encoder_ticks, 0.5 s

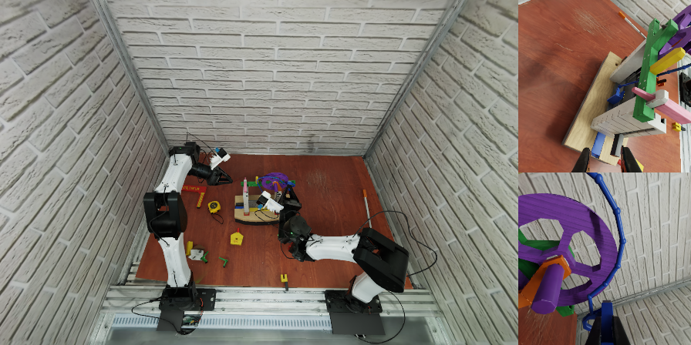R joints 58 95 41 69 63 -89, 332 -62 261, 99 -10 11, -13 -24 96, 9. L joints 2 119 109 -78 58 55, 413 177 205, 5 -84 -53, -82 -34 46, 25. Camera -107 56 915, 62 -1 -79, 1 -100 2
2707,3125,2517,2829,2762,1035,9,2074,3403,3292,1164,2704,2670,25

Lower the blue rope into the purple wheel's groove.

2701,3141,2492,2853,2760,1060,0,2074,3403,3292,1164,2704,2670,25
